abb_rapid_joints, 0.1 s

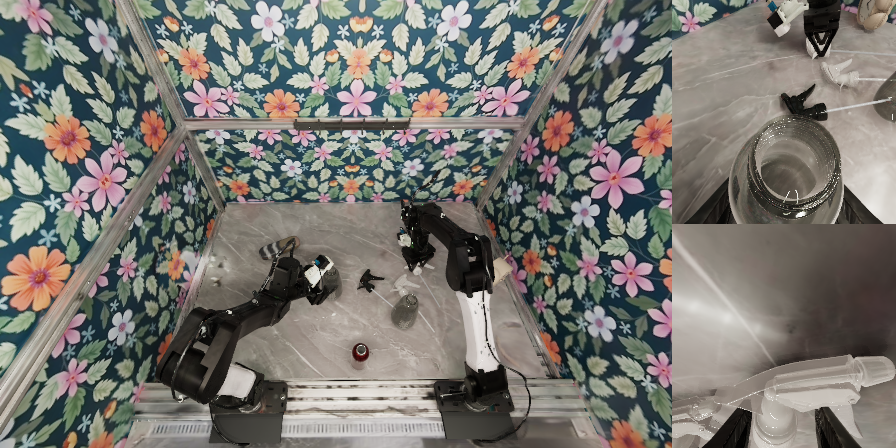R joints 13 140 117 -81 3 -11, 407 -228 24, -22 -9 -97, 40 -92 0, 43. L joints -22 82 29 21 29 16, 307 92 110, 49 -72 -49, -82 -57 2, 62. Camera -113 69 903, 64 0 -77, -1 -100 0
T_ROB_R: MoveAbsJ [13.0,140.1,117.4,-80.6,3.2,-10.6], vmax, fine, tool0;
T_ROB_R: g_MoveTo 42.8;
T_ROB_L: MoveAbsJ [-22.2,82.3,29.2,20.8,29.3,15.5], vmax, fine, tool0;
T_ROB_L: g_MoveTo 62.3;

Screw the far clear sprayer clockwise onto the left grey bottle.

T_ROB_R: MoveAbsJ [13.7,142.9,119.3,-82.9,3.9,-10.8], vmax, fine, tool0;
T_ROB_R: g_MoveTo 43.8;
T_ROB_L: MoveAbsJ [-22.0,82.5,30.0,20.6,28.5,15.4], vmax, fine, tool0;
T_ROB_L: g_MoveTo 51.8;
